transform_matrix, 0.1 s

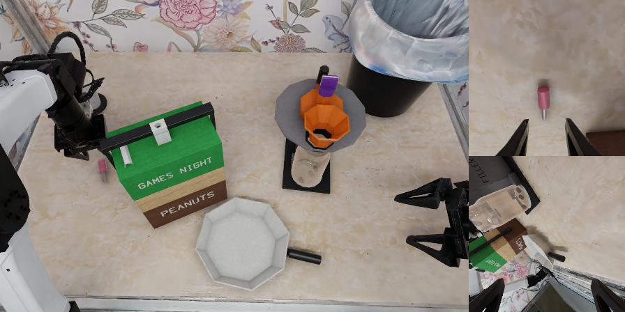R 217 -302 121, 28 73 -62, -61 -37 -70, 92. L 385 342 67, -1 1 -100, 30 -95 -2, 40. Camera 3 -1 710, 51 3 -86, 3 -100 -2
right matrix: 0.744 -0.608 0.275 0.217 -0.572 -0.368 0.734 -0.302 -0.345 -0.703 -0.621 0.121; gripper: 0.092
left matrix: 0.954 0.299 -0.005 0.385 0.299 -0.954 0.015 0.342 -0.001 -0.016 -1.000 0.067; gripper: 0.040

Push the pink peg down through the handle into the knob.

right matrix: 0.744 -0.609 0.274 0.217 -0.571 -0.367 0.735 -0.302 -0.347 -0.704 -0.620 0.121; gripper: 0.093
left matrix: 0.945 0.327 -0.004 0.388 0.327 -0.945 0.008 0.345 -0.001 -0.009 -1.000 0.062
